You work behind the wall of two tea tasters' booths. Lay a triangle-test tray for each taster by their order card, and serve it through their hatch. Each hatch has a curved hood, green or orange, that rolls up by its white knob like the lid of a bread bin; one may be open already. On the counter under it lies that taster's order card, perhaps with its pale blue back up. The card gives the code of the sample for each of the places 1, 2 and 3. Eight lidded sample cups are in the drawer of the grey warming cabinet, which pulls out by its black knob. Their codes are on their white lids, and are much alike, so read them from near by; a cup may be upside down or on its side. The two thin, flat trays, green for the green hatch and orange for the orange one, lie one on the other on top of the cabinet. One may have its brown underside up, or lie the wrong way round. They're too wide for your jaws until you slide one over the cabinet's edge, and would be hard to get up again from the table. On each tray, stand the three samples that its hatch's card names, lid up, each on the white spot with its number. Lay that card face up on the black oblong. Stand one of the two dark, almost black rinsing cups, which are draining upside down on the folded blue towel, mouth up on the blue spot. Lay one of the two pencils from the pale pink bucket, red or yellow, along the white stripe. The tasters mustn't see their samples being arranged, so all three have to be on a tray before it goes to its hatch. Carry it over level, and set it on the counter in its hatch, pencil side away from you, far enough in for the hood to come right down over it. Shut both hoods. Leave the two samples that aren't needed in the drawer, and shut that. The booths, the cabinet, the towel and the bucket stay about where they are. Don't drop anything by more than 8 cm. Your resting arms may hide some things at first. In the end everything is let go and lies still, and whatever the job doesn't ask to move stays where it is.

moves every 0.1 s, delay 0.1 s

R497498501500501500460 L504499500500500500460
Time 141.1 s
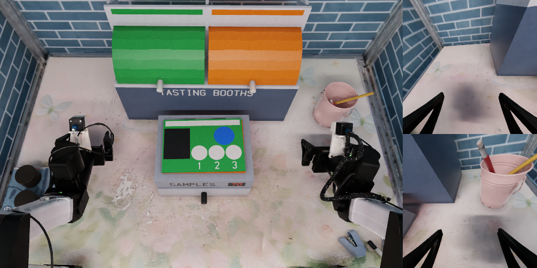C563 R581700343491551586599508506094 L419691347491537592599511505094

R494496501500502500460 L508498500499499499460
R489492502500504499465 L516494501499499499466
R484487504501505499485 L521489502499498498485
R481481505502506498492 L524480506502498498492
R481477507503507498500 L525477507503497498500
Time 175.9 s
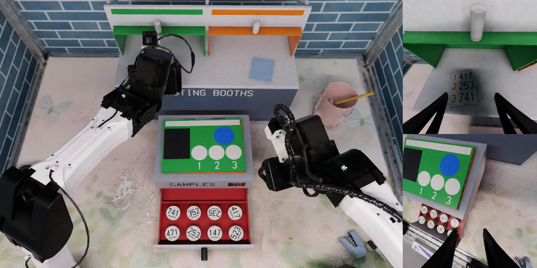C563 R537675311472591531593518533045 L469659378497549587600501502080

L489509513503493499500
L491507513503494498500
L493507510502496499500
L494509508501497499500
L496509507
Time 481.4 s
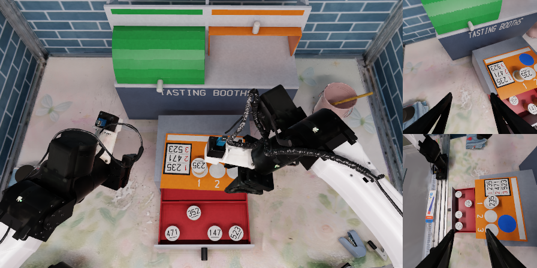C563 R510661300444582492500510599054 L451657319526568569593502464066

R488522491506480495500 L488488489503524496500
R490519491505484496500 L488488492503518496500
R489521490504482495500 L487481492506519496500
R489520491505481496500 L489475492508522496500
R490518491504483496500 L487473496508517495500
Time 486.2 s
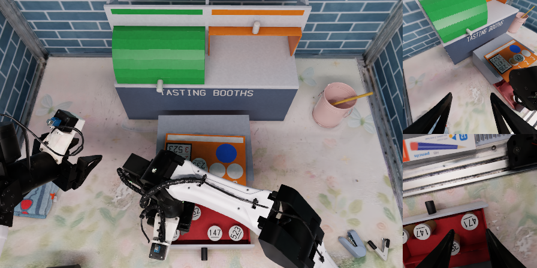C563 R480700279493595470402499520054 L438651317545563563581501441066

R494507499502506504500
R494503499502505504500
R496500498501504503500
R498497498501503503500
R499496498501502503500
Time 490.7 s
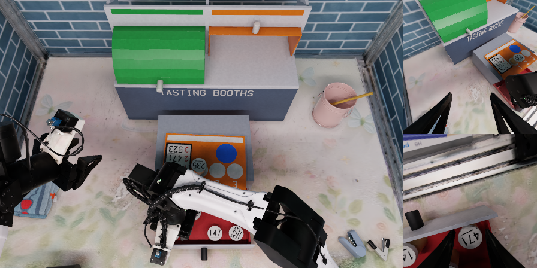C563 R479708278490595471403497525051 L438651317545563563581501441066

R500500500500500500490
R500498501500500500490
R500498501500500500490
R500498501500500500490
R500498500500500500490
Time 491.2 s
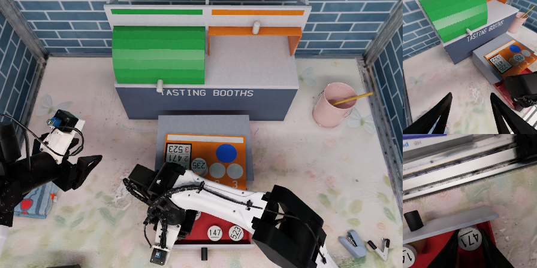C563 R479709278490595471403498525036 L438651317545563563581501441066

R500498500500500500495
R500498500500500500495
R500498500500500500495
R500498500500500500505
R501492499
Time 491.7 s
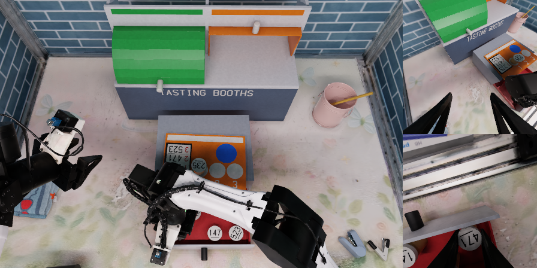C563 R480709278491595471403498525036 L438651317545563563581501441066

R504487498500500498500
R508475498499501497500
R512463498498502496500
R515457501499506497500
R518454503500509498500
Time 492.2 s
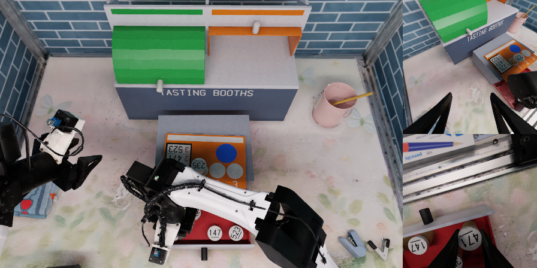C563 R480703277493595469403501525036 L438651317545563563581501441066

R522451507501512499500
R523449509502513501500
R523450510502514501500
R524452509502515500500
R524455513502518500500
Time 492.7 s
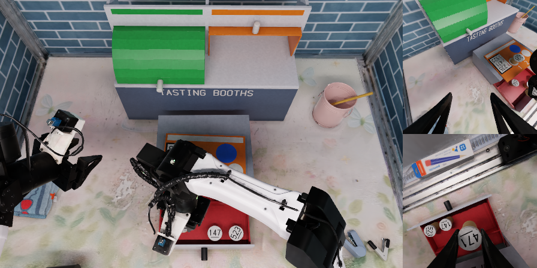C563 R487688281490595471408502538036 L438651317545563563581501441066

R524458516501521500500
R524460520502524500500
R523462523502525500500
R523464523502526501500
R523466524502526501500
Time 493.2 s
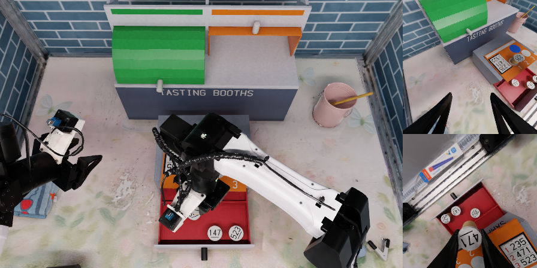C563 R495675289483595475421502562036 L438651317545563563581501441066

R523469527503527501500
R521471530504528503500
R517481532504526503500
R513489532504523503500
R507493529505519503500
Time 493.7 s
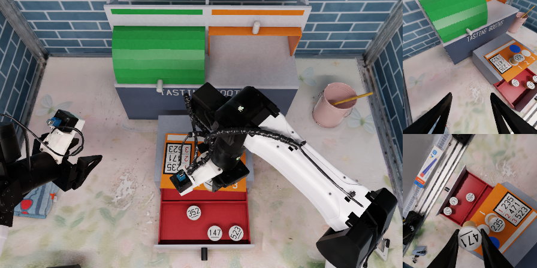C563 R503667301476595482446502584036 L438651317545563563581501441066

R502497527505515504500
R500500524506512504500
R499502522505510503500
R499503519504508502500
R499503517504507502500
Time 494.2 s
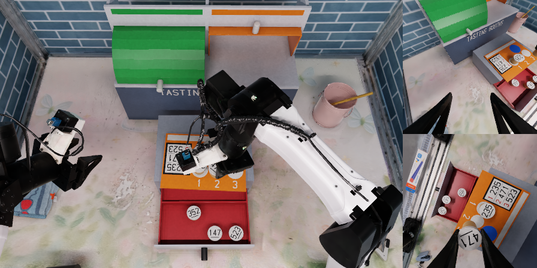C563 R505667308472595488460500592036 L438651317545563563581501441066

R500505516504506502500
R500506516504506501500
R500507514503505501500
R500506513503504501500
R501507511502504500500
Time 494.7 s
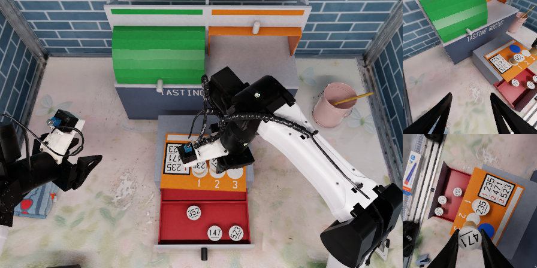C563 R506668311470595490465499594036 L438651317545563563581501441066

R500507509502503500500
R499506508502502500500
R499506507
R499506507
R499506507
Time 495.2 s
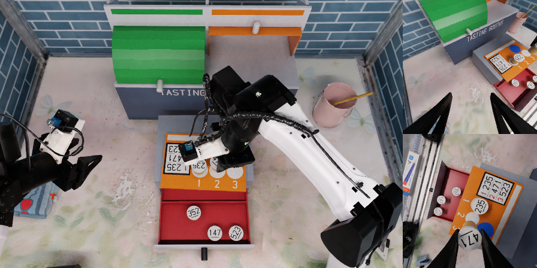C563 R506668312470595491467499594036 L438651317545563563581501441066

R499505507
R500503506
R500501504
hold
hold
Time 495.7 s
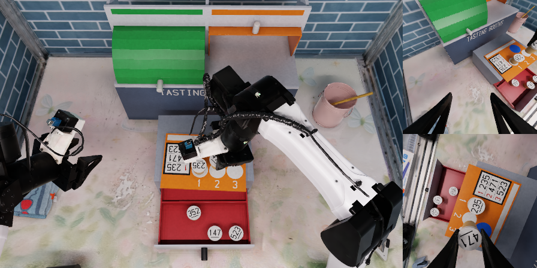C563 R506670314470595493468497595036 L438651317545563563581501441066

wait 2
R499504500
R498507502501500501500
R498513503
R498515503502500501500
R498511503503500502500
R498507503504500502500
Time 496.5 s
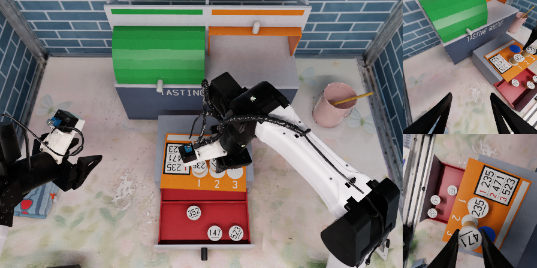C563 R506676314471595491468499595036 L438651317545563563581501441066

R498502502504500502500
R499499502504500503500
R499497501503500503500
R499496500503500503500
R500496498502500502500
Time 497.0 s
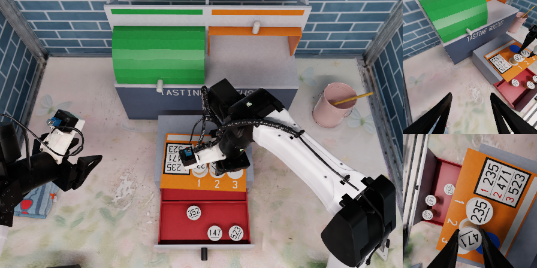C563 R506681314472596492468499595036 L438651317545563563581501441066

R501497497
R501497497
R501497497
R501497497
R501497497
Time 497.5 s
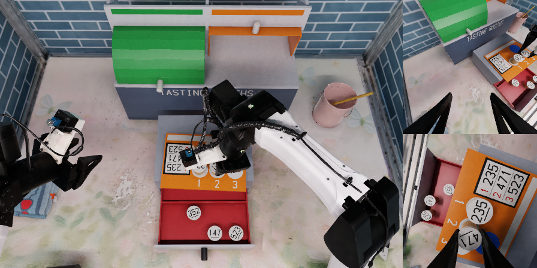C563 R506681314471595493468497595036 L438651317545563563581501441066

R501497497
R501497497
R501497497
R501497498
R501497498
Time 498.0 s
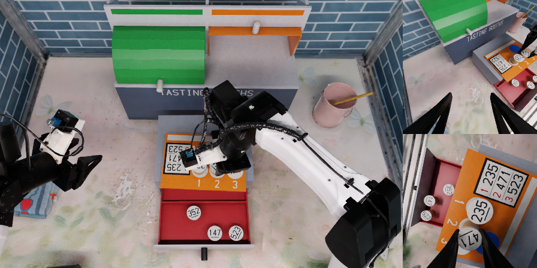C563 R506681314470595494468496595036 L438651317545563563581501441066

R501497498
R501497498
R501498498
R501498498
R501498498
R500498499
R499498500
R499498501
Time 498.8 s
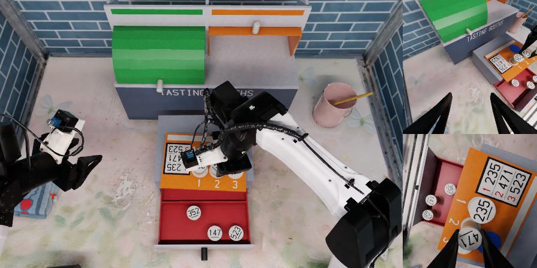C563 R507681313471595493468498595036 L438651317545563563581501441066

R499498501
R499498501
R498498501
R499499501
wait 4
R499499501500500500531 L500500500500500500495
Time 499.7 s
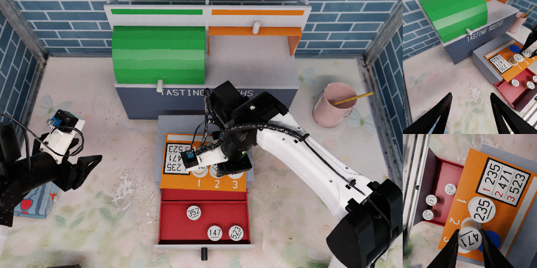C563 R507680313471595493468497595036 L438651317545563563581501441066

R499499501500500500531 L500500500500500500495
R499499501500500500518 L500500500500500500490
L500500500500500500490
L500500500500500500490
L500500500500500500495
